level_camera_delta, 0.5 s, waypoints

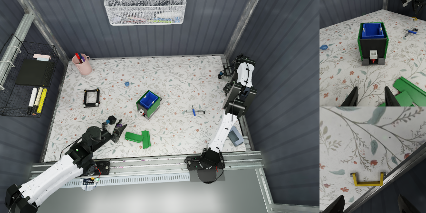R 445 908 567, 9 99 -7, 75 -2 66, 74. L -189 830 329, 61 35 71, 76 1 -65, 36. Camera 965, 0 89 46, 100 0 0

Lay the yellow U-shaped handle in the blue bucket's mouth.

R500508492495500501501 L500500500500500500501
